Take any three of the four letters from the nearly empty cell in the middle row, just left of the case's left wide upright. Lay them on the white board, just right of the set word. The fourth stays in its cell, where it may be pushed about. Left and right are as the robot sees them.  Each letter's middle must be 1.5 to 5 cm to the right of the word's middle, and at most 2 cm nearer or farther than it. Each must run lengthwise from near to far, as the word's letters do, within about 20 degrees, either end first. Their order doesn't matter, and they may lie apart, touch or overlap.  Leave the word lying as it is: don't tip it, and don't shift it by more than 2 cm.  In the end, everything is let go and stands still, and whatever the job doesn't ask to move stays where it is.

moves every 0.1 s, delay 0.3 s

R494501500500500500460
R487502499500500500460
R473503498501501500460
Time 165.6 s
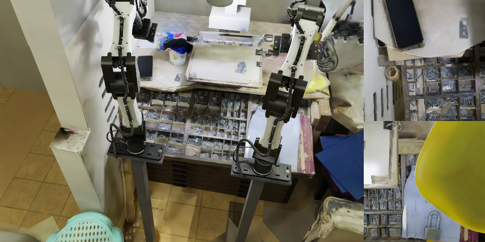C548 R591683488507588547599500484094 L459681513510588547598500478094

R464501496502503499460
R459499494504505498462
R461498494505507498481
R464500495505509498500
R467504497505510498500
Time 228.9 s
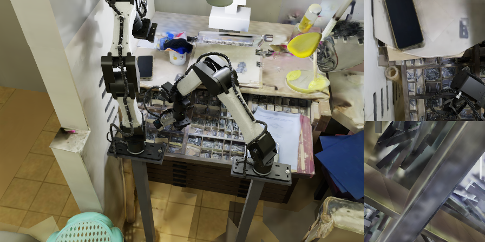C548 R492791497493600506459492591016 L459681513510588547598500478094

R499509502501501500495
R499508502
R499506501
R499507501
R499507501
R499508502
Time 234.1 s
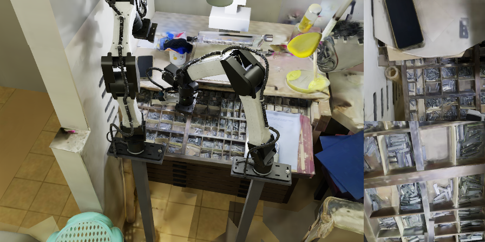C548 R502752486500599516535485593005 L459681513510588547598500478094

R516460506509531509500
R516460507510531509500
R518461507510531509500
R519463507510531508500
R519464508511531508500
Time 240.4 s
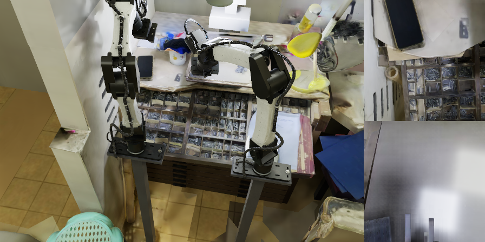C548 R519723515503581558600498498005 L459681513510588547598500478094

R498512500
R498512500
R498511500
R497511500
R498511500
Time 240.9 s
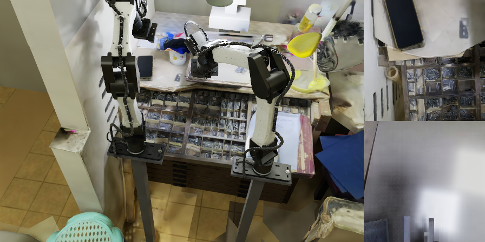C548 R519725515503581558600498498005 L459681513510588547598500478094

R498512500
R498512500
R498512500
R500500500500500500500
R500500500
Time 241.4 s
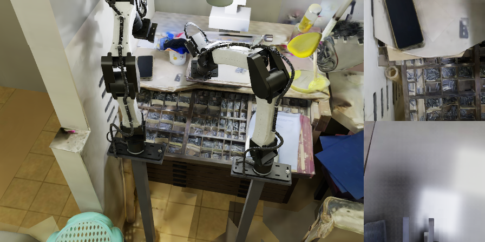C548 R519726515503581559600498498005 L459681513510588547598500478094

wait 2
R499500497
R498499495
R498499496
R498499496
R499499496
R499499496
R499499496
R498499496
R498499496
R499499496
R500499497
R500499497
R500499497
R499499496
R499499496
R500499497
R500499497
R499499497
R499499497
R499499497
R499499497
R499499497
R499499497
R499499497
R499499497
R499499497
R499499498
hold
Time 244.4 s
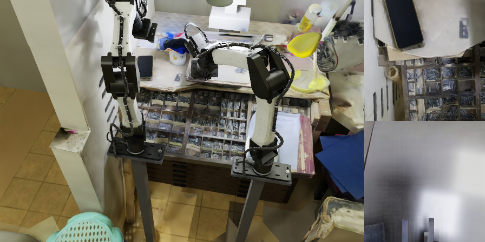C548 R519726515504580559600497497005 L459681513510588547598500478094

hold
hold
hold
R499499500501500501514
R499499500501500501508
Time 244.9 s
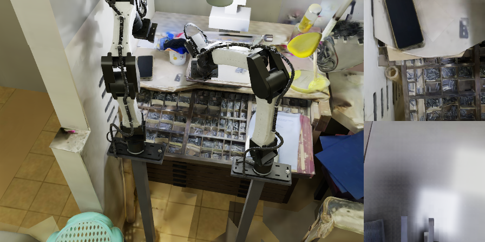C548 R519726515504581559600497497005 L459681513510588547598500478094

hold
R499498502
R499498502
R499498502
R499498502
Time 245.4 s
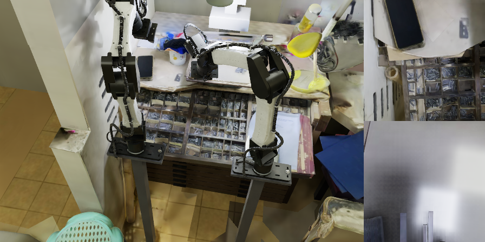C548 R519726514505581558600496497013 L459681513510588547598500478094

R497490500
R496482498
R493472487
R491463478
R492463472
R495468471
R501479480501503499540
R504487487501503498540
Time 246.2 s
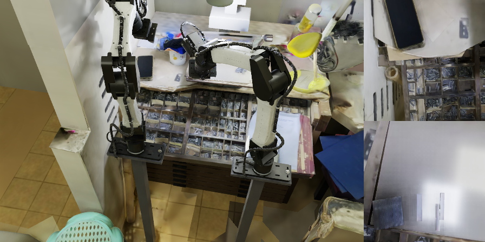C548 R515719508501581558600499500013 L459681513510588547598500478094

R506491496501503498540
R506492500502503499540
R504491502502502500533
R503491503503502500513
R502491504503502500500
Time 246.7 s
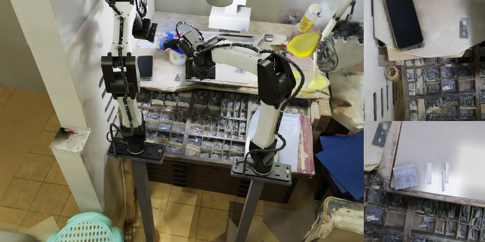C548 R514715501503582557600497499081 L459681513510588547598500478094

R502490504504502500500
R502490504504501501500
R501491504504501500500
R501491504503501500500
R501492504503501500500
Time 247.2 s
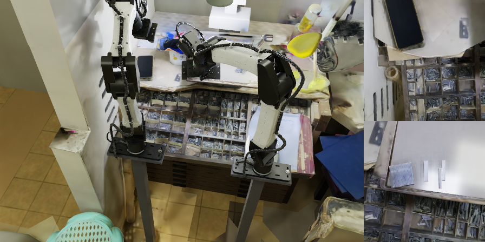C548 R515715501503582557600497498093 L459681513510588547598500478094

R501492505503501500500
R501493505503501500500
R501493505503501500500
R501493504503501500500
R501493505503501500500
R501493505503501500500
R501493505503501500500
R501493505503501500500
R501493504503501500500
R501493504503501500500
R501494504
R501495503
R500495503
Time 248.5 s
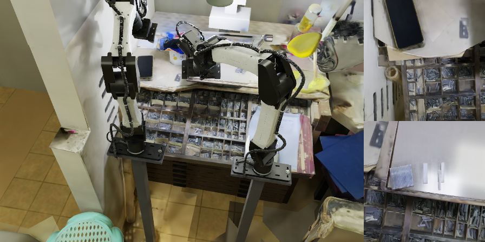C548 R515714501504581558600497498093 L459681513510588547598500478094

R500496503
R500496502
R500496502
R500496502
R500496502
R500496502
R500496502
R500497502
R500498501
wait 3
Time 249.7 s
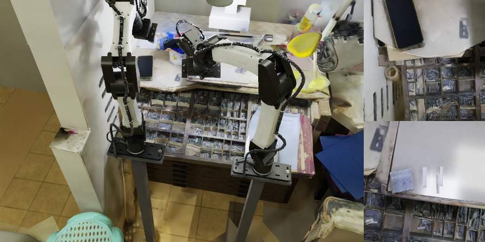C548 R515713502504581559600497497093 L459681513510588547598500478094

hold
hold
hold
hold
hold
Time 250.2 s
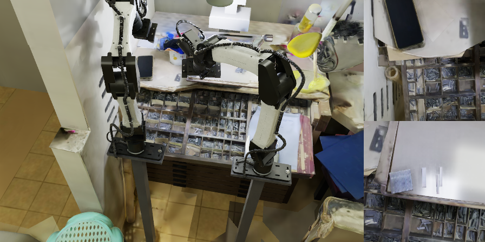C548 R515713502504581559600497497093 L459681513510588547598500478094

done
